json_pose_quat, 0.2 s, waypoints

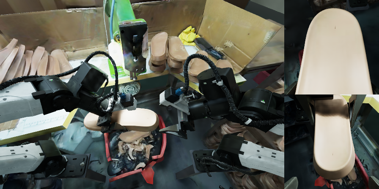R 108 -79 108, 11 81 -57, 99 -13 1, 94. L 126 51 75, -4 -70 -71, -100 9 -4, 86. Camera -87 3 483, 62 -3 -79, -4 -100 1
{"right": {"position": [0.108, -0.079, 0.108], "rotation": [0.301, -0.665, -0.587, -0.351], "gripper": 0.094}, "left": {"position": [0.126, 0.051, 0.075], "rotation": [0.269, 0.618, -0.687, 0.271], "gripper": 0.086}}

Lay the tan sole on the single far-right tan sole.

{"right": {"position": [0.107, -0.078, 0.110], "rotation": [0.303, -0.662, -0.587, -0.355]}, "left": {"position": [0.122, 0.051, 0.074], "rotation": [0.274, 0.619, -0.687, 0.265], "gripper": 0.055}}
